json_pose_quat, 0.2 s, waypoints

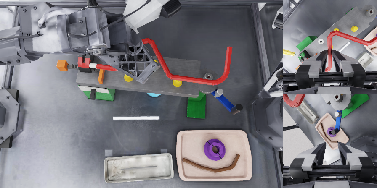R 16 -291 270, -20 42 -88, 68 -59 -44, 28. L 84 1 316, 32 -17 -93, -70 -71 -10, 9. Camera -151 -22 794, 29 1 -96, 0 -100 -1
{"right": {"position": [0.016, -0.291, 0.270], "rotation": [0.241, -0.891, -0.385, 0.008], "gripper": 0.028}, "left": {"position": [0.084, 0.001, 0.316], "rotation": [0.020, 0.907, -0.380, 0.182], "gripper": 0.009}}

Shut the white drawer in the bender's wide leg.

{"right": {"position": [0.008, -0.322, 0.253], "rotation": [0.105, -0.923, -0.370, -0.002]}, "left": {"position": [0.096, -0.017, 0.264], "rotation": [0.032, 0.922, -0.368, 0.116], "gripper": 0.000}}
